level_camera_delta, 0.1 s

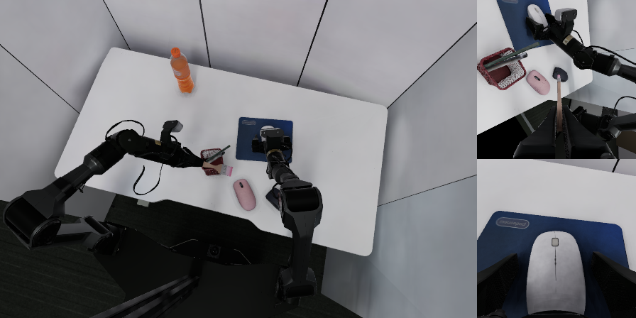R 117 1082 421, -6 63 77, 100 0 8, 89. L -119 849 251, 75 66 -4, 63 -72 -29, 5. Camera 1105, 0 96 29, 100 0 0

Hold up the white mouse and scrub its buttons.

R500500500500500500461 L500500500500500500495
